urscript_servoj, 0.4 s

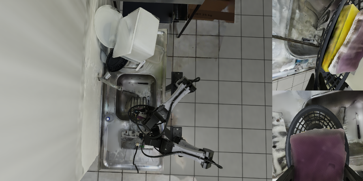R joints 48 100 104 -78 16 57, 284 17 353, 38 3 -93, -18 -98 -10, 70. L joints -12 65 51 -51 32 -39, 225 88 286, 24 -59 -77, 25 -73 64, 5. Camera 345 -62 1480, 0 -8 -100, -100 -4 0
servoj([0.8358, 1.7541, 1.8156, -1.3591, 0.2737, 0.9950]) # right
rq_move(59) # right
servoj([-0.2162, 1.1294, 0.8819, -0.8869, 0.5641, -0.6859]) # left
rq_move(240) # left

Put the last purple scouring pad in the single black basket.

servoj([0.8484, 1.7516, 1.7578, -1.3223, 0.2777, 1.0091]) # right
rq_move(12) # right
rq_move(255) # left
